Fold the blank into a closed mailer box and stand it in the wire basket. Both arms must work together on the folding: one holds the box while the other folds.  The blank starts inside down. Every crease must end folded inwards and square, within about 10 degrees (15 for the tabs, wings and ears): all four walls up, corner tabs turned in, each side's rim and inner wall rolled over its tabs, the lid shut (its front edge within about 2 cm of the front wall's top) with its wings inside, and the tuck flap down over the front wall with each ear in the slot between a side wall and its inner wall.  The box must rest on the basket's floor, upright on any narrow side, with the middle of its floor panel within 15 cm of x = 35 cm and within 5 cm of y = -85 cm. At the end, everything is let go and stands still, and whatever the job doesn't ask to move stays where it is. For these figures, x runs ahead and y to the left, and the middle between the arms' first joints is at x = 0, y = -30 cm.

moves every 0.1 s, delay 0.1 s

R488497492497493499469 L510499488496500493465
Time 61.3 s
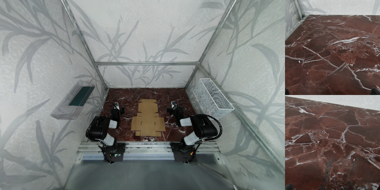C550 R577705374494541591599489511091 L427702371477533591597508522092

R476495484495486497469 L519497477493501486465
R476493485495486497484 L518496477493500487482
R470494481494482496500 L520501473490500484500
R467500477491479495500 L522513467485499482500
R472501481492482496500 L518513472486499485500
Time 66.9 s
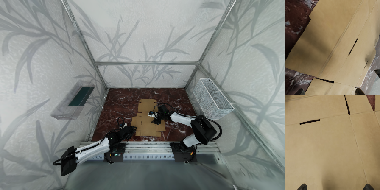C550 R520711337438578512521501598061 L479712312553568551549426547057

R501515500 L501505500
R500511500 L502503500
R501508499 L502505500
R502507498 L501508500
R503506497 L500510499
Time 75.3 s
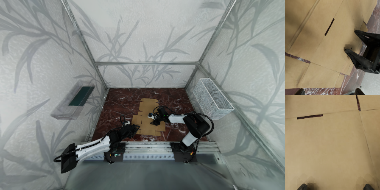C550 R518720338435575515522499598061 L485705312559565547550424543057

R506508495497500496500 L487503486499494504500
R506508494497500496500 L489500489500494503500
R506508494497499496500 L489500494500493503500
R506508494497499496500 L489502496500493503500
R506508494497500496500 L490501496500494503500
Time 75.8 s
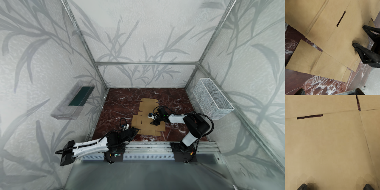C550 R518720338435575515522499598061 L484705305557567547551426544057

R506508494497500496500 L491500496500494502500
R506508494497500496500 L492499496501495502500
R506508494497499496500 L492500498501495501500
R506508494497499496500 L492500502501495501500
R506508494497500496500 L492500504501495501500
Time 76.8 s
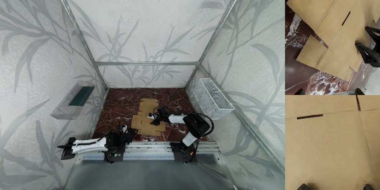C550 R518720338435575515522499598061 L482705303554568549550427546057

R506508494497500496500
R506508494497500496500
R506508494497499496500
R506508494497500496500
R506508494497500496500 L487494502
R506508494497500496500 L474488504
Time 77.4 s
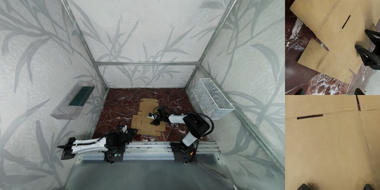C550 R518720338435575515522499598061 L481705303553568550550427547057

R506508495497500496500 L463484506
R506508494497500496500 L470492501499504504500
R506508494497499496500 L472502503501509509500
R506508494497499496500 L475506506503514510500
R506508494497500496500 L484505520510516507500
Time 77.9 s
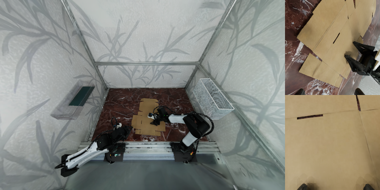C550 R518720338435575515522499598061 L466698312549565558543424548057

R506508494497500496500 L503506523516525506500
R506508494497500496500 L520505513514529503500
R506508494497500496500 L523507517516528502500
R506508494497500496500 L520501523519524500500
R506508494497499496500 L516499528520520499500
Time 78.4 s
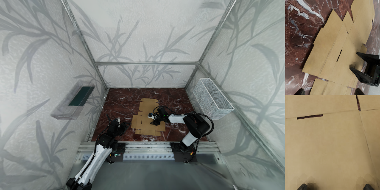C550 R518720338435575515522499598061 L464702321554561557555422530057

R506508494497500496500 L514496521517516499500
R506508494497500496500 L514492518517515498500
R506508494497500496500 L512492517517513498500
R506508494497500496500 L508497516514510499500
R506508494497500496500 L507499513512509499500
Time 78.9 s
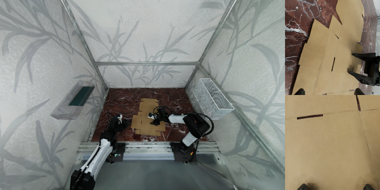C550 R518720338435575515522499598061 L466702328560555558558420516057

R506508495497500496500 L507497512512509498500
R506508494497499496500 L506497511511508498500
R506508494497499496500 L506498509510508498500
R506508494497500496500 L506498508510507499500
R506508494497500496500 L505498506509507499500
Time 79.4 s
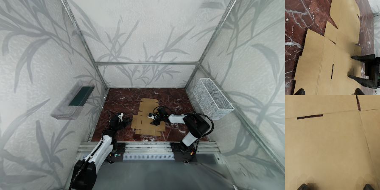C550 R518720338435575515522499598061 L468702333563551559559420506057

R506508494497500496500 L504498503507506499500
R506508494497500496500 L503499500506505498500
R506508494497499496500 L503499498505504498500
R506508494497499496500 L503501497504504498500
R506508494497500496500 L503502497503504499500
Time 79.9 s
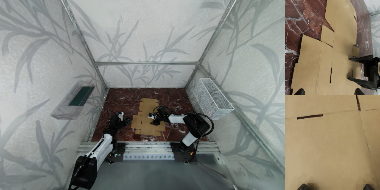C550 R518720338435575515522499598061 L468702334564548560559419502057

R506508494497500496500 L502502497502503499500
R506508494497500496500 L502499499502502499500
R506508494497500496500
R506508494497500496500
R506508494497500496500
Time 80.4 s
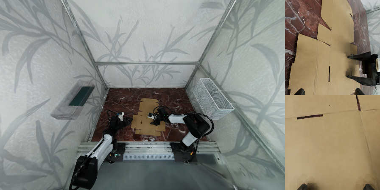C550 R518720338435575515522499598061 L469701333567546559558418498057

R506508494497500496500
R506508494497499496500
R506510494497500496500 L501503492492494501500
R506511494497500496500 L502505485486489501500
R506511494497499496500 L503507479480484501500
R506511494497499496500 L500508479476480501500
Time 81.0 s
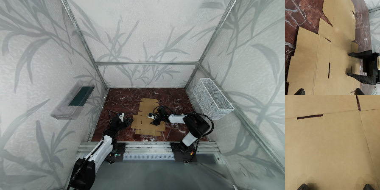C550 R518720338435575515522499598061 L472702328564550557558419507057

R506511494497500496500 L496509481473476502500
R506511494497500496500 L493510482472474503500
R507511494498500496500 L491508482474473503500
R507511494497500496500 L490507482475472504500
R507511494497500496500 L495512488480475503500
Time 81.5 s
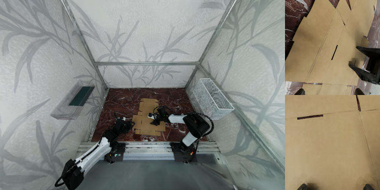C550 R518720338435575515522499598061 L474704319554567551555426538057

R507511494497500496500 L500517494485479503500
R507511494497500496500 L503519500491483503500
R507511494497500496500 L506514505497487501500
R507511494497500496500 L507509508501490499500
R507511494497500496500 L506507509502492499500
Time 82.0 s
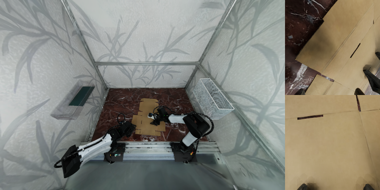C550 R518720338435575515522499598061 L477712316545577546552436556057

R507511494497500496500 L504503507502494499500
R507511494497500496500 L502502506503495499500
R507511494497500496500 L499504504502496500500
R507511494497500496500 L497506503502496500500
R507511494497500496500 L497507502501496501500
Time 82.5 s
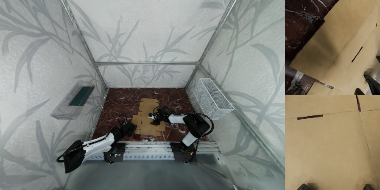C550 R518720338435575515522499598061 L479714317545575548550434557057

R507511494497500496500 L497508502501496501500
R507511494497500496500 L497508502501497501500
R507511494497500496500 L497505502501497501500
R507511494497500496500 L496504501501497502500
R507511494497500496500 L495505500500497503500
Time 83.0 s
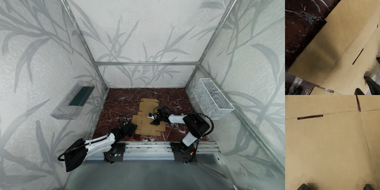C550 R518720338435575515522499598061 L479716318546574549549433556057

R507511494497500496500 L494505500500497503500
R507511494497500496500 L494504500500497503500
R507511494497500496500 L494504499499497503500
R507511494497500496500 L494505499499498503500
R507511494497500496500 L494505498499498503500
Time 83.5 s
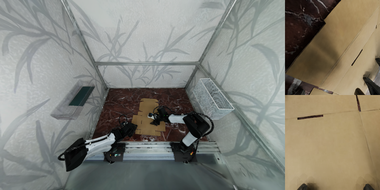C550 R518720338435575515522499598061 L479716318545574550548433556057

R507511494497500496500 L495504498499499503500
R507511494497500496500 L495504498
R507511494497500496500 L496505498
R507511494497500496500 L496504498
R507511494497500496500 L496504498
R507511494497500496500 L497503498
R507511494497500496500 L497503499
R507511494497500496500 L497503499
R507511494497500496500 L498502499
R507511494497500496500 L499502498
R507511494497500496500 L499502498
R507511494497500496500 L498502498
R507511494497500496500 L498502499
R507511494497500496500 L499502499
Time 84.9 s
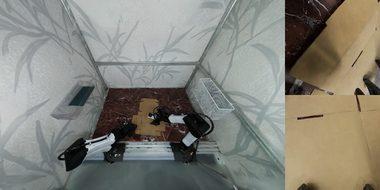C550 R518720338435575515522499598061 L479716318544574551548433557057

R507511494497500496500 L499502499
R507511494497500496500 L501502502
R507511494497500496500 L503502506
R507511494497500496500 L505502510
R507511494497500496500 L507501512
R507511494497500496500 L507501510
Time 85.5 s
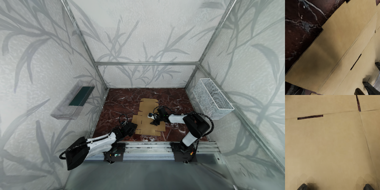C550 R518720338435575515522499598061 L479716321542575552548434557056

R507511494497500496500 L506501508
R507511494497500496500 L506501507
R507511494497500496500 L506500508
R508511494497500495500 L505501508
R508511493497500495500 L504501509
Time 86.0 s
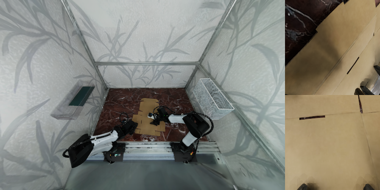C550 R518720338434574515521499598061 L480716324542575551549434558056

R507510493497500496500 L503501508
R508510493497500496500 L503500509
R508510493497500496500 L503500509
R508510492496500495500 L503500509
R508510492496499495500 L503500507
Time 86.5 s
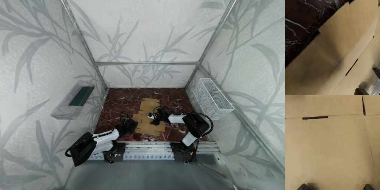C550 R518720339434574516521498598061 L481716326542576550549435558056

R508510492496499495500 L503500505
R508510492496499495500 L503500503
R508510492496500496500 L503500503
R508510492496500495500 L503500504
R508510492496499495500 L503500503
R508510492496499496500 L502500503
R508510492496500496500 L502500503
R506513493496500495500 L502498504
R505515494496499495500 L501497505
R505515494496500496500 L502494506
R505515494496500495500 L503492507
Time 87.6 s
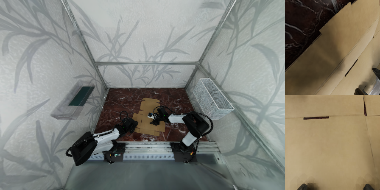C550 R517720339434573515521499598061 L481716327542576549550435558056

R506514494497500495500 L504489508
R506514494497500494500 L505488508
R506514494497500494500 L506488508
R506514494497500495500 L508484508503501497500
R506514494497500495500 L510481509503501496500
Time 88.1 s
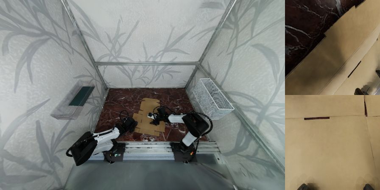C550 R517720339433573515521499598061 L479716327539579547552439560056

R506514494497500494500 L511478510504501495500
R506514494497500494500 L513476512505501494500
R506514494497500494500 L514476513506501493500
R506514494497500494500 L515475514507501492500
R506514494497500494500 L516475515508501491500
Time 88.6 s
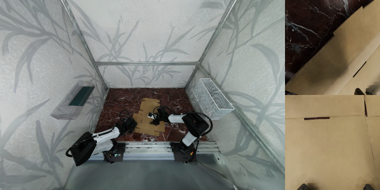C550 R517720339433573515521499598061 L478717325536582544554443562056

R507514494497500494500 L517475516508501491500
R507514494497500494500 L517475516508501491500
R506514494497500494500 L517475516508501491500
R506514494497500494500 L516477515508501491500
R506514494497500494500 L513482512506501493500
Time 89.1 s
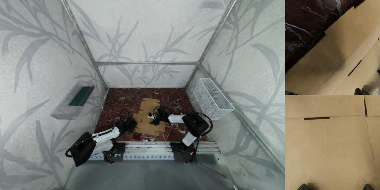C550 R517720339433573515521499598061 L479714326538581546553441561056

R507514494497500494500 L511485510506500494500
R507514494497500494500 L511486510506500494500
R507514494497500494500 L510487510505500495500
R507515493497500494500 L509488509505500495500
R508515493497500494500 L506492506503500497500
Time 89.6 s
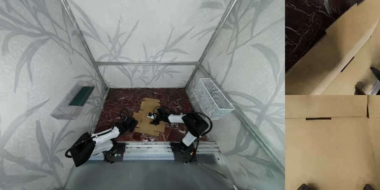C550 R517720339433572515521499598061 L482711328541578548551437559057

R508515492497500494500 L503496503
R509515492496500493500 L499502499
R509515492496500493500 L499502499
R509515492496500493500 L499502499
R509515492496500493500 L499502499
R509515492497500493500 L499502499
R509515492496500493500 L499502499
R509515492496500493500 L499502499
R509515492497500493500 L499502499
R509515492496500493500 L499501499
R509515492496500493500 L499501499
R509515492496500493500 L499501499
R509515492496500493500 L493497487502498498500
R509515492496500493500 L488494478504497497500
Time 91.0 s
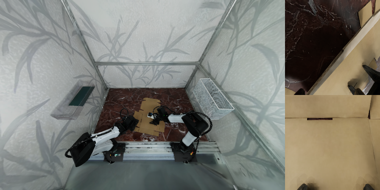C550 R517720339433572515521499598061 L482710329542576550549435558057

R509515492497500493500 L485493471505496496500
R509515492497500493500 L486501477502497498500
R509515492497500493500 L482514478498496502500
R509515492497500493500 L477525477495495506500
R509515492497500493500 L477528474495496507500
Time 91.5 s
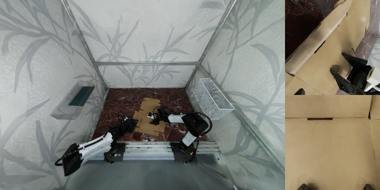C550 R517720339433572515521499598061 L482700323550564559539423550057

R509515492497500493500 L477524478496496506500
R509515492497500493500 L478524482496496507500
R509515492497500493500 L478527484495496508500
R509515492497500493500 L480527484495497508500
R509515492497500493500 L480528484495497509500
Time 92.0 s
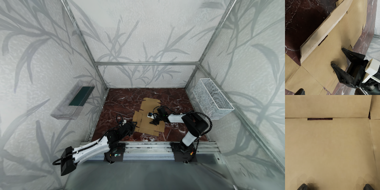C550 R517720339433572515521499598061 L480698318551559562535420549057

R509514492497500493500 L480527485496498508500
R509515492497500493500 L482527488496498509500
R509515492497500493500 L482528492495498509500
R509515492497500493500 L485529493495498510500
R509514492497500493500 L486527493495499509500
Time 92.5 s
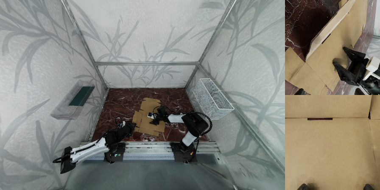C550 R517720339433572515521499598061 L479698316551559563534419549057

R509515492497500493500 L486527494495499509500
R509515492497500493500 L487527494495499509500
R509515492497500493500 L489523494496500508500
R509515492497500493500 L493514496497500505500
R509515492497500493500 L496506498
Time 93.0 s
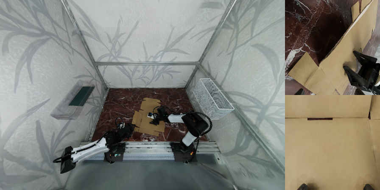C550 R517720339433572515521499598061 L475704315546565560539424552057

R509515492497500493500 L499502499
R509515492497500493500
R509515492497500493500
R509515492497500493500
R509515492497500493500 L488493505
R509515492497500493500 L475487510
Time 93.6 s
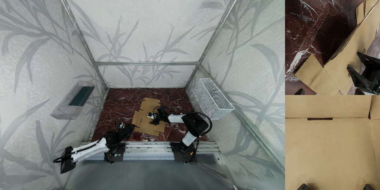C550 R517720339433572515521499598061 L474705315545566560540425553057

R509515492497500493500 L466482512
R509515492497500493500 L470480511502509501500
R509514492497500493500 L478480510503516502500
R509515492497500493500 L497485512508525502500
R509515492497500493500 L516487515513533502500
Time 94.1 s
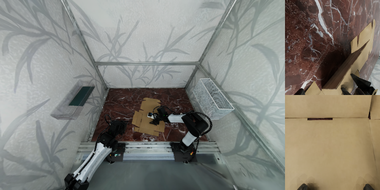C550 R517720339433572515521499598061 L455701325536567565534425558057

R509515492497500493500 L530489519517538501500
R509515492497500493500 L528487527522536500500
R509515492497500493500 L524486532525533499500
R509515492497500493500 L523483535527531499500
R509515492497500493500 L521480535528529499500
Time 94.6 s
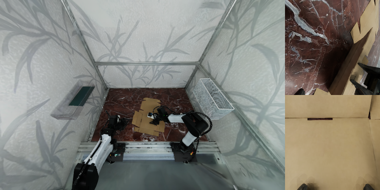C550 R517720339433572515521499598061 L463707332558563551554423534057

R509514492497500493500 L519478532528526499500
R509515492497500493500 L515475530527522498500
R509515492497500493500 L512470526525517498500
R509515492497500493500 L510471525522514498500
R509515492497500493500 L509474522519513498500
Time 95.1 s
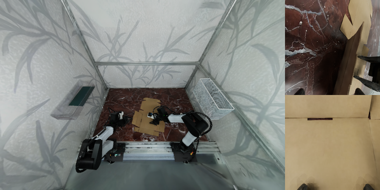C550 R517720339433572515521499598061 L466707337567556548558420513057

R509515492497500493500 L508479521516512498500
R509515492497500493500 L507480519515511498500
R509515492497500493500 L507480519515511498500
R509515492497500493500 L507481519515511498500
R509514492497500493500 L506481517514509498500
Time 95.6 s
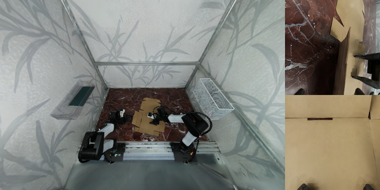C550 R517720339433572515521499598061 L468707341572553545559419502057

R509515492497500493500 L505481513513507498500
R509515492497500493500 L504481511511505498500
R509515492497500493500 L504482510509505498500
R509515492497500493500 L504483509508504498500
R509515492497500493500 L503484509508504498500
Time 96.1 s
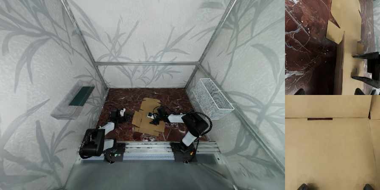C550 R517720339433572515521499598061 L468705343573551545559419496057

R509514492497500493500 L503487507507503498500
R509515492497500493500 L502492504504502499500
R509515492497500493500 L501496502
R509515492497500493500
R509515492497500493500
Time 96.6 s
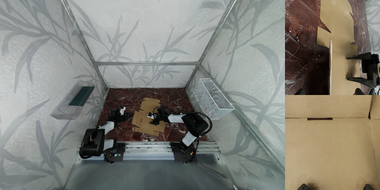C550 R517720339433572515521499598061 L469702345575547546557419489057

R509515492497500493500
R509514492497500493500
R509515492497500493500
R509515492497500493500 L510507507499500499500
R509515492497500493500 L518511514499500498500
R509515492497500493500 L522512519
R509515492497500493500 L519505520502498498500
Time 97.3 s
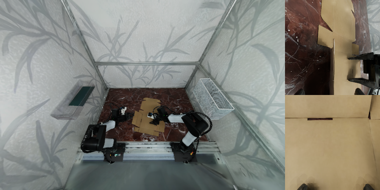C550 R517720339433572515521499598061 L473707346577548542556417492057

R509515492497500493500 L515499520504497498500
R509515492497500493500 L513499518504497499500
R509515492497500493500 L513501514503497499500
R509515492497500493500 L511502512502497500500
R509515492497500493500 L509502510502497500500
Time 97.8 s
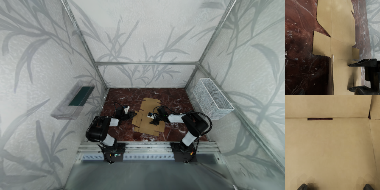C550 R517720339433572515521499598061 L478708351578546543555417490057

R509515492497500493500 L508501509501497500500
R509515492497500493500 L508501508501497500500
R509515492497500493500 L508502508
R509515492497500493500 L506502506
R509515492497500493500 L504501505
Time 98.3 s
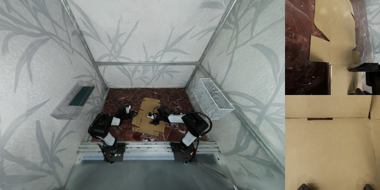C550 R517720339433572515521499598061 L481709353577545544554417490057

R509515492497500493500 L502500503
R509515492497500493500 L502500503
R509515492497500493500 L502501502
R509515492497500493500 L502501501
R509515492497500493500
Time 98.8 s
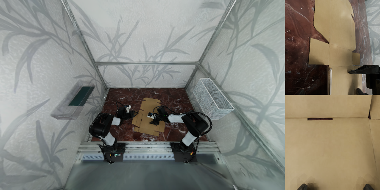C550 R517720339433572515521499598061 L481709354577545545555417490057

R509515492497500493500
R509515492497500493500
R509515492497500493500
R506500494497500493500 L500501499500500500495
R503486497497500493500 L500501499500501500495
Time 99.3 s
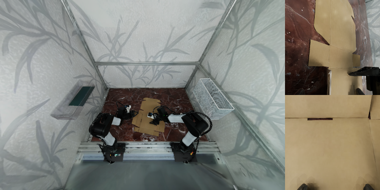C550 R517720339434573514521499598061 L482709354576545547555417490054

R501472500497500494500 L500501499500501500490
R501472500498500496500 L500501498499501500490
R511468507501503500500 L500501499500501500490
R519462516504506504500 L500501499500501500490
R527457523507508507500 L500501499500501500490
